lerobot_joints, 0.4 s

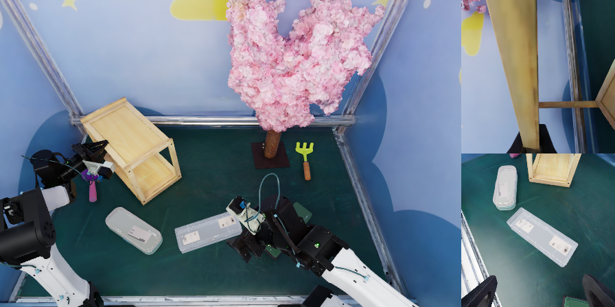R joints 43 51 48 -40 -9 -9, 182 -94 203, 42 62 -67, 83 -56 0, 91. L joints 23 109 57 50 60 91, 478 348 208, 79 -61 0, 0 0 -100, 11. Camera -112 -62 890, 63 -1 -78, -1 -100 1
{"right_j1.pos": 43.3, "right_j2.pos": 50.7, "right_j3.pos": 47.9, "right_j4.pos": -39.6, "right_j5.pos": -9.3, "right_j6.pos": -8.6, "right_grip.pos": 99, "left_j1.pos": 22.9, "left_j2.pos": 108.7, "left_j3.pos": 57.3, "left_j4.pos": 50.0, "left_j5.pos": 60.4, "left_j6.pos": 90.9, "left_grip.pos": 12}

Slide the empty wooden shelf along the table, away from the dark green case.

{"right_j1.pos": 43.3, "right_j2.pos": 50.7, "right_j3.pos": 47.9, "right_j4.pos": -39.6, "right_j5.pos": -9.3, "right_j6.pos": -8.6, "right_grip.pos": 100, "left_j1.pos": 23.0, "left_j2.pos": 108.7, "left_j3.pos": 57.2, "left_j4.pos": 50.0, "left_j5.pos": 60.0, "left_j6.pos": 90.9, "left_grip.pos": 54}
